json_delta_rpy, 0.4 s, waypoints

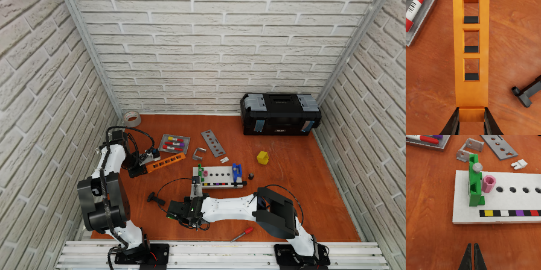R 223 92 58, 77 -7 -64, 1 -99 11, 3. L 317 339 97, 20 -27 -94, -90 -43 -7, 26. Camera -118 80 895, 62 0 -78, 0 -100 1

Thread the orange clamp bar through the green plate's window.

{"right": {"position": {"x": -14.4, "y": 5.6, "z": 1.0}, "rotation": {"roll": -6.3, "pitch": -4.6, "yaw": -1.1}}, "left": {"position": {"x": 4.0, "y": -20.7, "z": -19.3}, "rotation": {"roll": -2.3, "pitch": 3.1, "yaw": -18.0}, "grip": 0.00}}
